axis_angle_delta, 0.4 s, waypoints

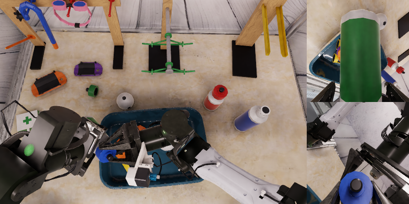R 207 111 231, -30 95 -2, 50 18 85, 46. L 233 146 213, 33 -31 -89, 79 -43 44, 81. Camera 154 -4 754, 34 1 -94, 2 -100 0

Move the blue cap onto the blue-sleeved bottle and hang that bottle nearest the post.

right position: 0.1 0.0 0.0; rotation: -0.69 0.56 -0.46 0.3; gripper: 3.1
left position: 0.0 0.0 0.0; rotation: 0.73 -0.63 0.25 0.6; gripper: 7.8
